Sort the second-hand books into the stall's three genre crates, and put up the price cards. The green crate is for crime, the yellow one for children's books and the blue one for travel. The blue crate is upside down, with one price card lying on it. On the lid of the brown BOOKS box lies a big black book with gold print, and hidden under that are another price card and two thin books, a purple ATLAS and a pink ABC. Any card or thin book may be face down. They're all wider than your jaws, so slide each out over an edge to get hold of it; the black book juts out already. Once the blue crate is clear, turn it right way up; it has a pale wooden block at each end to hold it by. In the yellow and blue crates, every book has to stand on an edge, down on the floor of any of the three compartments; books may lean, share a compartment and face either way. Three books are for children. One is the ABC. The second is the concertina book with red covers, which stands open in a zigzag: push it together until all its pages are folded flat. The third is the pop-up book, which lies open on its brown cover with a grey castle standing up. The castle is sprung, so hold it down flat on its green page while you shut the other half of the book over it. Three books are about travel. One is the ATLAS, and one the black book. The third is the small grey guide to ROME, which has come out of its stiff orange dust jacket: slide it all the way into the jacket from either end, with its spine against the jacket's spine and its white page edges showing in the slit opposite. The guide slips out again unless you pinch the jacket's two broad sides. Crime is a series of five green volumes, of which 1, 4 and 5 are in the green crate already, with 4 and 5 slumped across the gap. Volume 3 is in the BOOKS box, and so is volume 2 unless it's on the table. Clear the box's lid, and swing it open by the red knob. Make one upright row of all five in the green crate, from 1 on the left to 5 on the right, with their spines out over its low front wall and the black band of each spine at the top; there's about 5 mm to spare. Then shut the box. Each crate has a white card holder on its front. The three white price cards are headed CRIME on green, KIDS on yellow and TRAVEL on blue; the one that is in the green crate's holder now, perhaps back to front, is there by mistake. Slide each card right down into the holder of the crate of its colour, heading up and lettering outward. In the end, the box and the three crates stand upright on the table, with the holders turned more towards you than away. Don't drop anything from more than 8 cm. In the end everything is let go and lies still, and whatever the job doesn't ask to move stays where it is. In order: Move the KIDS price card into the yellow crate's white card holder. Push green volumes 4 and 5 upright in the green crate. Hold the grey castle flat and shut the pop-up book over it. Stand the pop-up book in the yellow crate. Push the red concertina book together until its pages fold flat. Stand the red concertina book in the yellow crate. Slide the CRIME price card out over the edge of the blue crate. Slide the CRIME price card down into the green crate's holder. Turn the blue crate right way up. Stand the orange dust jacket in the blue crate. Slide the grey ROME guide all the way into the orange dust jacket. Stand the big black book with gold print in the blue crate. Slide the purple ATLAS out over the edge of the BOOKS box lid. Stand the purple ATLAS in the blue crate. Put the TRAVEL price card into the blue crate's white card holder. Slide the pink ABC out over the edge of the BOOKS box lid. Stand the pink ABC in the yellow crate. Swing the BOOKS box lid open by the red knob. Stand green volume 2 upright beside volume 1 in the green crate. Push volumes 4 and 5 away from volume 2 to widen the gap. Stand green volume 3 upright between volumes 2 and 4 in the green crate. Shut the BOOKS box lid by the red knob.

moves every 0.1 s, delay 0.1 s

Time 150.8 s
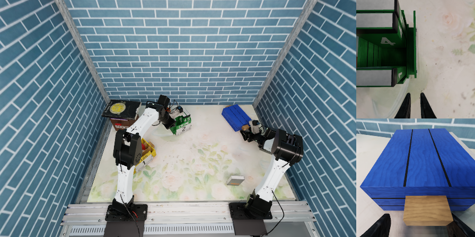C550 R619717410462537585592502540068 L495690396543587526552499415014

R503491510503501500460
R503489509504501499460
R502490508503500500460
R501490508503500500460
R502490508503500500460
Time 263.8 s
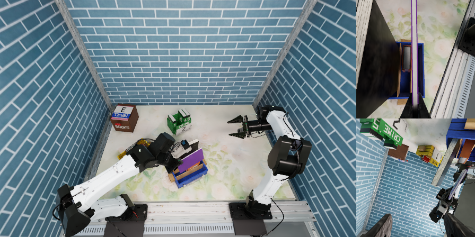C550 R567661368407535511502533406064 L506672325561577520546486412006

L503523497
L505524499
L507522501501500498495
L508520504502499497495
L507518503502499496495
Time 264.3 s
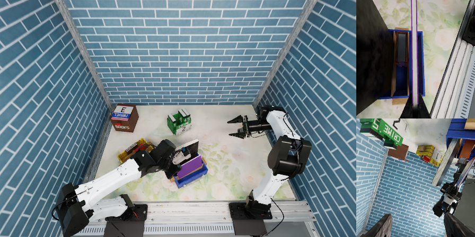C550 R567661368407535511502533406064 L505683322559579516544485411006

L505519502502498496495
L502518501502498497495
L501515501502498497495
L505512504501498499495
L509513505500498502495
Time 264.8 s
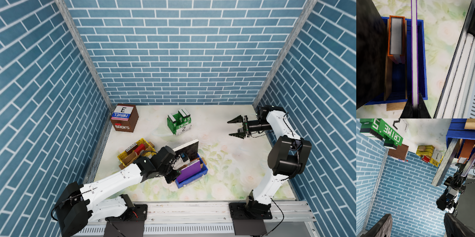C550 R567661368407535511502533406064 L504693320559579515543485411006

L511513506498499505495
L511514507497499507495
L511509509497498506495
L512505509498498506495
L511505507498498505495
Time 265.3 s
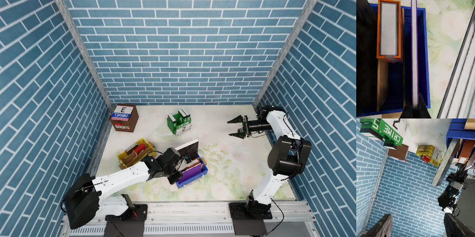C550 R567661368407535511502533406064 L507699320553584511543485411006

L509508506498498505495
L506506505499498503495
L504502505499498502495
L504500505500498501514
L504500505500498501511
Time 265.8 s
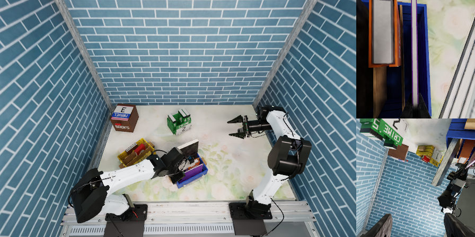C550 R567661368407535511502533406064 L508701321550586510543485411007

L504500505500498501508
L503500505
L502500504
L501500502
L496494500
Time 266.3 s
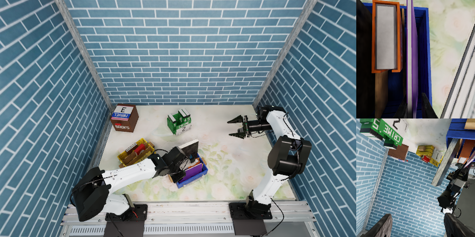C550 R567661368407535511502533406064 L509701322549586511544486411016

L492488499
L485479497
L480471495
L478464494
L478464493
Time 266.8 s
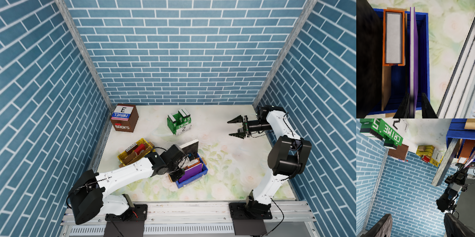C550 R567661368407535511502533406064 L508697322549586511545486412016

L481472492498501502500
L482480491497502502500
L486491491497502503500
L489497492497502502500
L492499493498502501500
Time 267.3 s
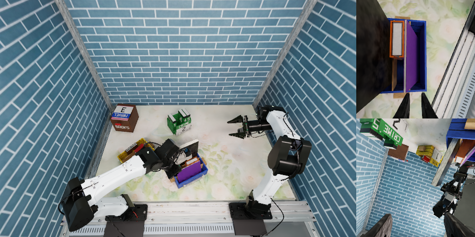C550 R567661368407535511502533406064 L503685321549586513546487412016

L494498495
L495497496
L496497496
L497497497
L498499498
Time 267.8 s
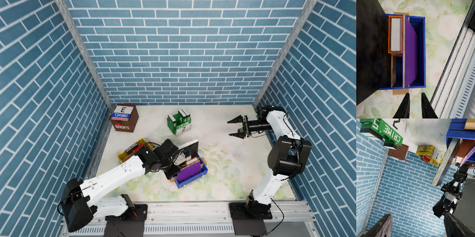C550 R567661368407535511502533406064 L502685320549587511545486412016

hold
hold
hold
hold
L502492502499500497500
L506483504499500494500
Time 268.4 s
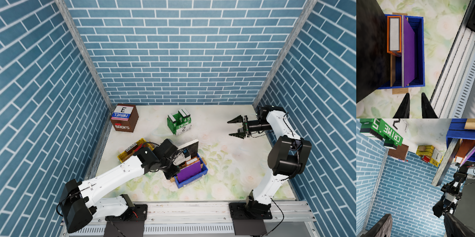C550 R567661368407535511502533406064 L502684320549586510544485411016

L510464510500501488500
L515448514500501484500
L513440521501501482500
L510441523501500482500
L501455532501497486500
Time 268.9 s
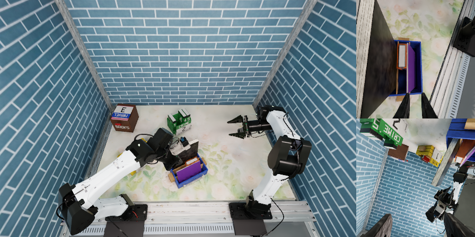C550 R567661368407535511502533406064 L505667327563576514543480412016

L494467539500495490500
L483483551500490496495
L475494559499486500495
L466507562499483504495
L460514563498482506500
